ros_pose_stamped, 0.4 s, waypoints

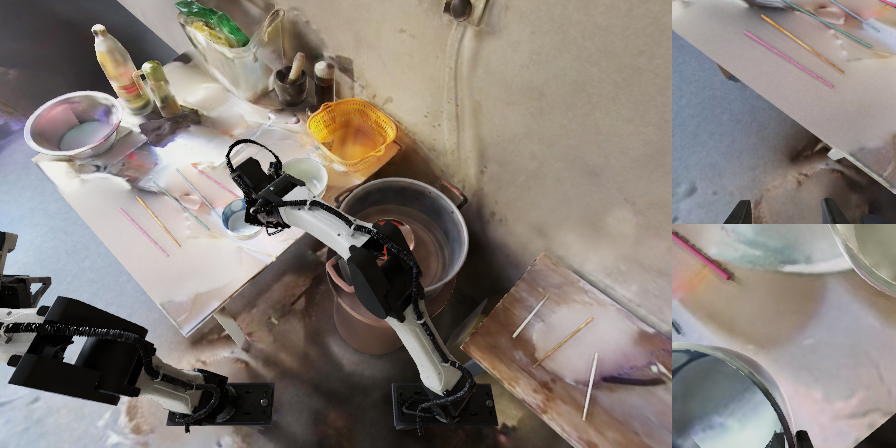R 404 165 94, 41 24 -88, 1 -97 -26, 6. L 165 522 252, 70 -5 -71, -8 -100 -1, 34. Camera -90 10 877, 52 -1 -86, 0 -100 2
right_pose: {position: {x: 0.4037, y: 0.1652, z: 0.0942}, orientation: {x: -0.970, y: 0.022, z: -0.207, w: 0.127}}
right_gripper: {position: 0.0059}
left_pose: {position: {x: 0.1654, y: 0.5223, z: 0.2523}, orientation: {x: 0.925, y: -0.040, z: 0.378, w: 0.010}}
left_gripper: {position: 0.0340}

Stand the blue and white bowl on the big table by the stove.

right_pose: {position: {x: 0.4044, y: 0.1646, z: 0.0782}, orientation: {x: -0.972, y: 0.021, z: -0.200, w: 0.118}}
right_gripper: {position: 0.0000}
left_pose: {position: {x: 0.1654, y: 0.5223, z: 0.2522}, orientation: {x: 0.925, y: -0.040, z: 0.378, w: 0.010}}
left_gripper: {position: 0.0344}
